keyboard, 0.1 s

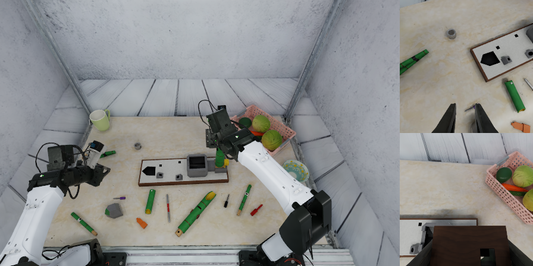R 77 616 514, -2 69 73, 100 -2 4, 70. L -366 691 408, 25 75 62, 93 -1 -37, 25. Camera 881, 0 76 65, 100 0 0

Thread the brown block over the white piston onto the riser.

R> f2 x42
